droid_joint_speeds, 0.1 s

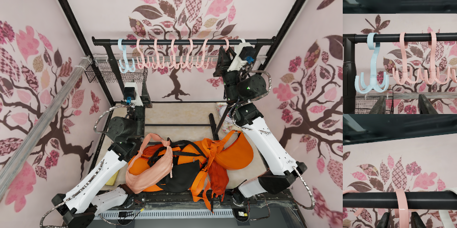R joints 30 87 107 13 17 -8, 385 -145 658, 85 13 52, 18 -98 -4, 22. L joints -40 63 71 26 -33 21, 299 178 580, 88 -2 48, -1 -100 -1, 40. Camera -116 62 906, 63 -1 -78, -2 -100 0

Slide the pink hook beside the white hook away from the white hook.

[0.00, 0.00, 0.00, 0.00, 0.00, 0.00, 0.57, 0.00, 0.00, 0.00, 0.00, 0.00, 0.00, 0.57]
